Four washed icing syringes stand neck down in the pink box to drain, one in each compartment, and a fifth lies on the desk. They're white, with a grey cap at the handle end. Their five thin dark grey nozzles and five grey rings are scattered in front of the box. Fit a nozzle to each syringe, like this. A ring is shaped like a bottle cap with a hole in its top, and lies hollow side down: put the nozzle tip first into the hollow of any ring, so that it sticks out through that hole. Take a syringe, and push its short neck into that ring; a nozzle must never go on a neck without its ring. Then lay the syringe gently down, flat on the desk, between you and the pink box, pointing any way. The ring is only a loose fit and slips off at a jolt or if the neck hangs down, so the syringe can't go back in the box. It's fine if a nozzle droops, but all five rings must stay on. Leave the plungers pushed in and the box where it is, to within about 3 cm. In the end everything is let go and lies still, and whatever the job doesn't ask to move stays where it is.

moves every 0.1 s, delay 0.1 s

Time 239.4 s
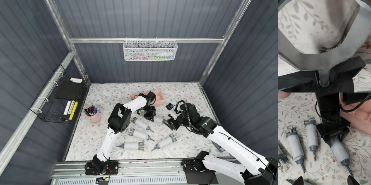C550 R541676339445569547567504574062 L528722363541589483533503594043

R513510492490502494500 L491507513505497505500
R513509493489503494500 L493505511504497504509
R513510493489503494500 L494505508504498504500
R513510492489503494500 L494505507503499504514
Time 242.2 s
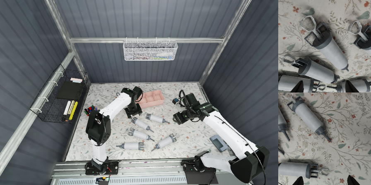C550 R561682345477592533585502552062 L491697354514599496593488535057

R513507487488502495500 L465480485512531503500
R514507487488503495500 L466481487512531503500
R513508486488503494500 L467481488512531504500
R513507486488503494500 L467482487512531504500
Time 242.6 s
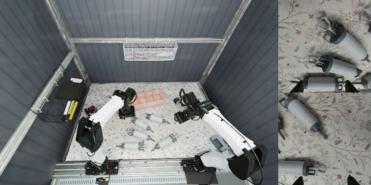C550 R564683346481593530587502549062 L481693350511599502599489511057

R513507486488503495500 L469483487511529503500
R511506486489502496500 L477486489509523502500
R510506486489502496500 L481488491508521502500
R508505485489501497500 L484490491507519502500
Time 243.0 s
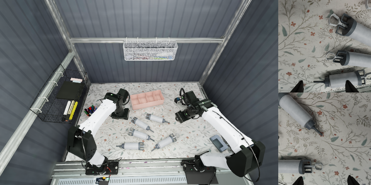C550 R567684346486595527589500546062 L471689347508599509598494484057

R508505486489501497500 L485491492506517501500
R508505485490501497500 L487490493507514500500
R507505485490501498500 L491491494506511500500
R506504484490501498500 L493492494505510500500
